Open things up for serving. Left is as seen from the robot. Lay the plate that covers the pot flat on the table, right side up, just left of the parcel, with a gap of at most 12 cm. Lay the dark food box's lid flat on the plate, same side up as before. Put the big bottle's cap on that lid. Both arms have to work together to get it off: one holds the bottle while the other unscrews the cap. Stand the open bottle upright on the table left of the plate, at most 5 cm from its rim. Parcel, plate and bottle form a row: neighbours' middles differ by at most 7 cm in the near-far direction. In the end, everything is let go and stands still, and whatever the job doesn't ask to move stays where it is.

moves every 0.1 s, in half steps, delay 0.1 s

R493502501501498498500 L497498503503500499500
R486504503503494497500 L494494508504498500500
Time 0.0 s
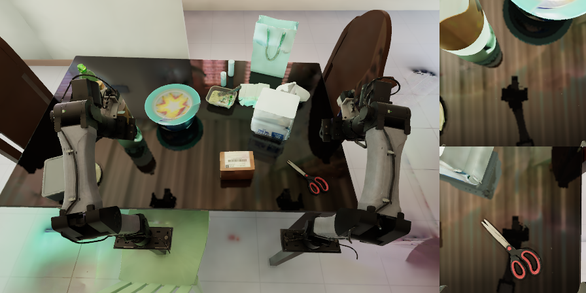C559 R591662359495588547600503506092 L420660358502588547600500495092

R465508507507488494500 L488490514509496499500
R446510510512482492500 L485486520515496500500
R422506516521474487500 L479478530522494500500
R412504520529470482500 L476474538527494498500
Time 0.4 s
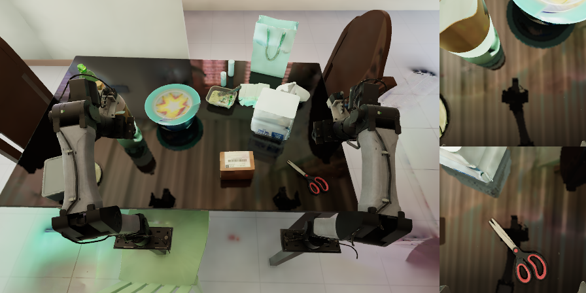C559 R582666360491588547598501517092 L418659360500587549600501498092

R398504527534468480500 L470462546535494499500
R392506536538468477500 L466454551542494498500
R389504543543468474500 L465444559549494501493
R387502549546468473500 L463436563554492500493
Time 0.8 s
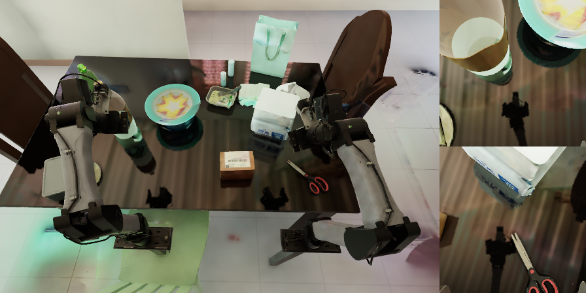C559 R562672362486583554590487542092 L411657367497580560600501504089

R382500551550470473500 L462428567557492504492
R376496555553468472500 L459424568558492502495
R367500560554466468494 L460424566557492504494
R361506564553466466494 L463424563557492504500
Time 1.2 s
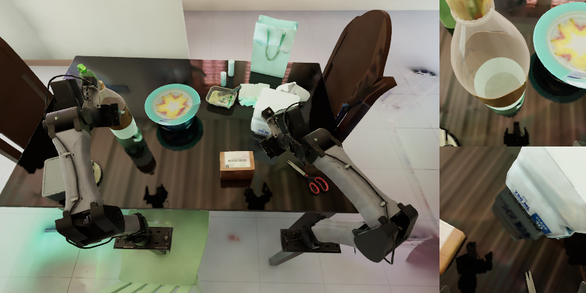C559 R540677366482574565574467558090 L404653376492566574600501510080

R355508564556466463495 L469424554552494504494
R352504560558466463500 L474424548550494505500
R350500560561468462500 L478426538543494505495
R348496559561468462500 L483434530539496505500
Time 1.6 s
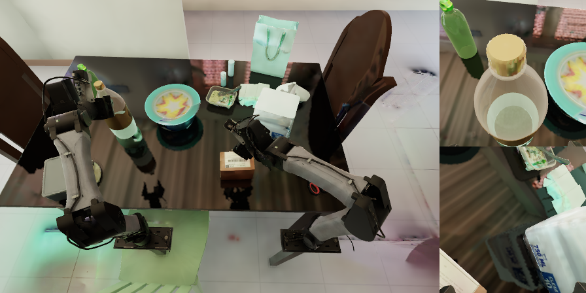C559 R515685372479563575550441564085 L400649384488553584599501514073

R347494556563470463500 L486440523533498503500
R345486555564472466500 L489448517529498503500
R341472556566474466494 L495452511523500503500
R336460556567474469494 L500458506519500501500
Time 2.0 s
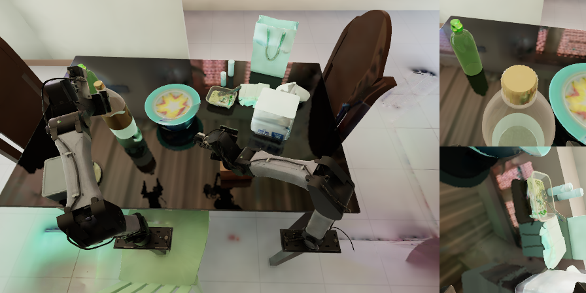C559 R492695379475551583520419555083 L397647387485546588599501516072

R345458551565478473495 L501462503516500502500
R354462546562480471500 L502464501514500502500
R379464537555486477500 L502466501514502502500
R399464530547490480500 L502468501514502502500
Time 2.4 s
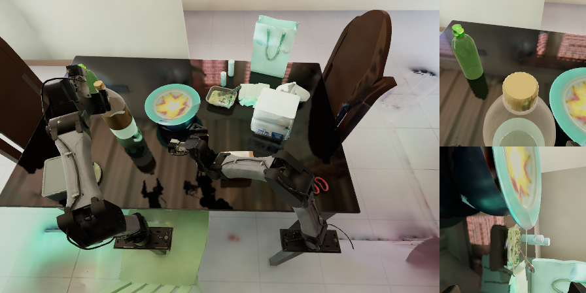C559 R468698387469533589497406534078 L397646387485544588599501516072

R431464519538496487500 L503470499513502501500
R453464515529498492500 L503478499508500501500
R473468508520502498500 L503488499
R485472505513502501500
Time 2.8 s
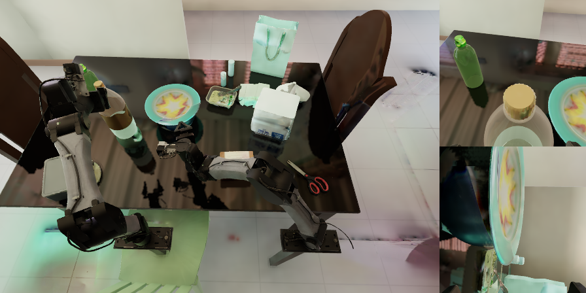C559 R460696390467524591489403521078 L397642387485539591599501516072

R490476503509504504500
R491480501507504505500
R491480501507504505500
R491482501506502507500
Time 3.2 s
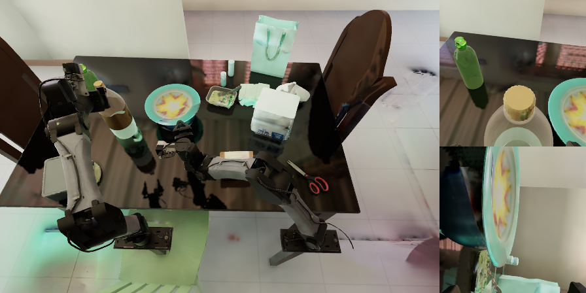C559 R460695390468522592488403519078 L397642387485539591599501516072

R494488500505502504500
R497496501
hold
hold
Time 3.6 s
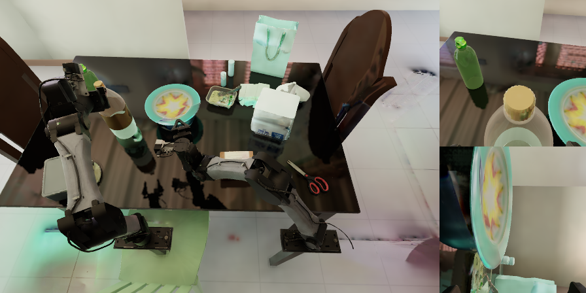C559 R459693390468520593490402517078 L397642387485539591599501516072

hold
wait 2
R498506504502500501500 L498502504502500501500
R497512507 L499504508504500500500
R492530519507500503500 L496510520508500501500
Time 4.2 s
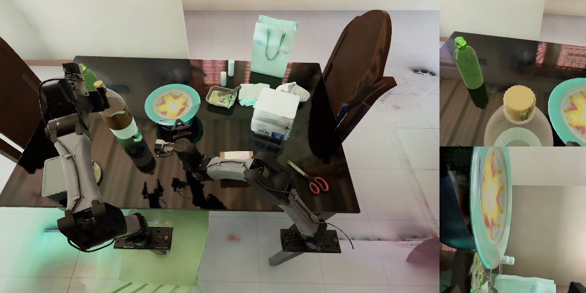C559 R458693390468519593490402517078 L397642387485539591599501516072

R492544529511500505500 L494516530513500501500
R489556547516500504500 L492518540516500502500
R486560559519500506500 L493516549518500503500
R488542571519498508495 L493510553520500504500
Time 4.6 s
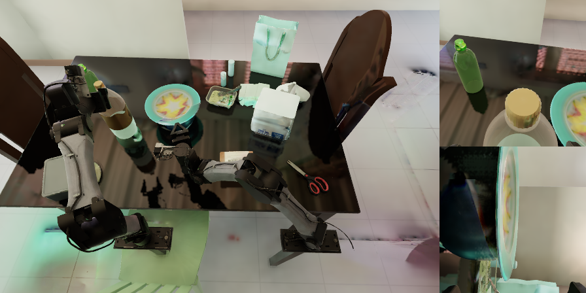C559 R455704394469514594491401511078 L396645391485534593599500516072

R490524572516498509495 L492512557518500503500
R489502558512496507491 L491516553513500501500
R484490545508492507493 L490516546508500501500
R483492530505492504490 L491514537506498502500
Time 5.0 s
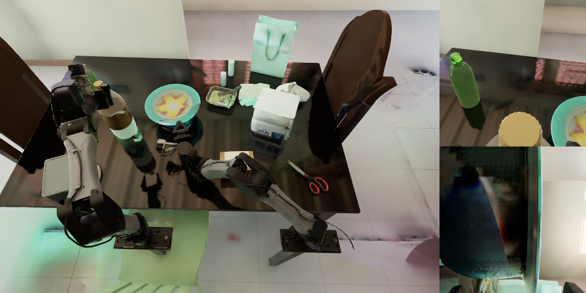C559 R454709405471507596494400505067 L396646398486528595599500515072

R486502524502490501493 L493514532
R491510518501492498500 L495514524
R497516514500492496500 L495516517
R498516510498494495500 L494514515
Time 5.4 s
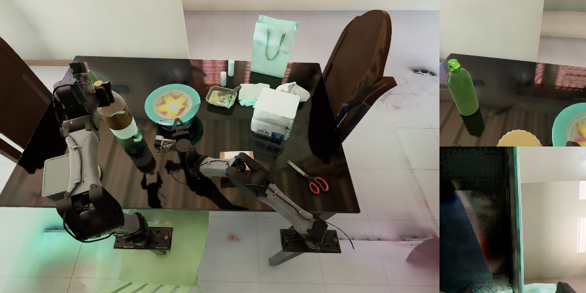C559 R453707407470504595496400503061 L396646400486526596599501515072

R498512510497494497500 L495516513
R498510510499494497500 L495516513
R498510510497494497500 L495516513
R501512509497494497500 L495516511
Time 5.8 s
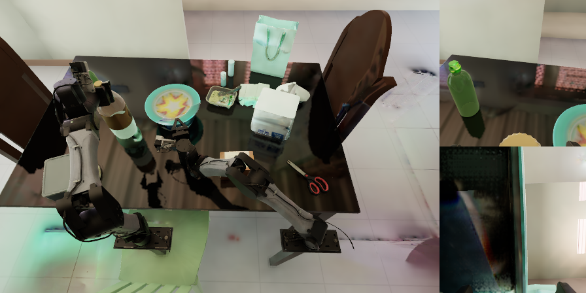C559 R453708407469504595496400503061 L395646401485525596599501515072

R500510506 L496512505
R499510502 L497506501
R497510497 L498504499
R497508497
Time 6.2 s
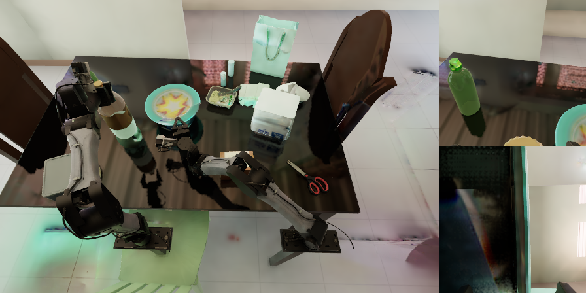C559 R453708408467505594495400503061 L395648402484526595599501516072

R499506497
R500504496
R501502498
hold
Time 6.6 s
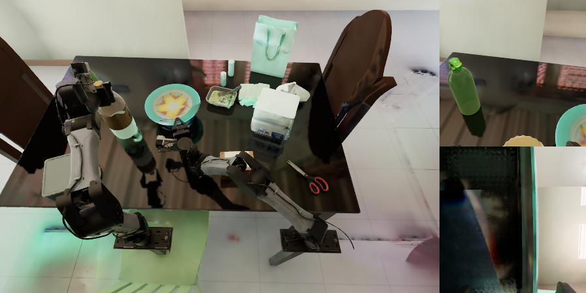C559 R453709408467506594494400504061 L395648402484526595599501516072

hold
R501502498500500500460 L500500500500502500460
R501502498500500500460 L500500500501502498460
R501502498500500500460 L500500500500500500460
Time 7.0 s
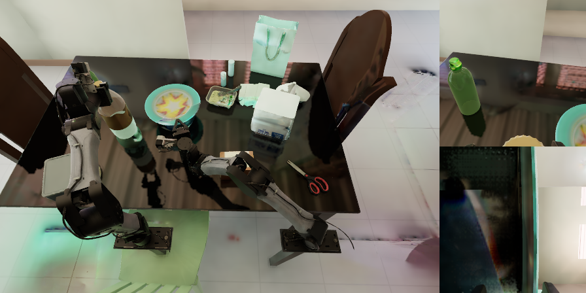C559 R453708408467505594495400504022 L395648402485526595599501516033

R503504499500500500478 L502500501500500500467
R503516499496500494492 L502500501500500500472
R503518499496502494493 L498500499500500500472
R501518498496500494493 L498500499500500500472
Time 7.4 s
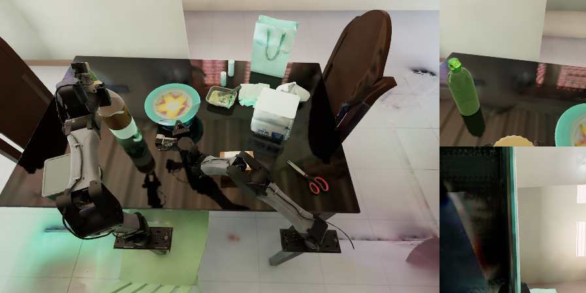C559 R453706408467503594498400502007 L395648402485526595599501516029

R503518499496500494493
R502512501496502494493 L502494501
R503508499498502495493 L502488501
R503492499 L501472498
R504478500502502496493 L501454498
R504458500 L501426498
R504442500503502497493 L502396496
R503424499 L504368491507500503490
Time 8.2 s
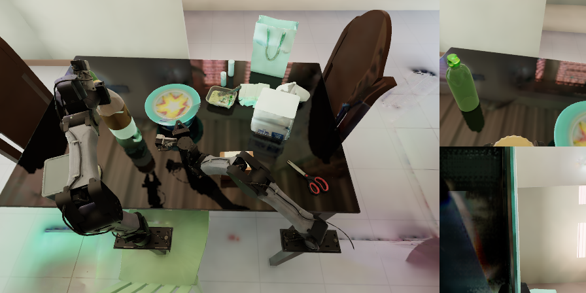C559 R453706408467505594495400504007 L395648403485533593599499516029

R502404501508502501494 L505342487515500506490
R504392502509502504494 L505328487525500508490
R504382502510502506494 L505324487530502510490
R503382499511502509494 L505342487532502511490
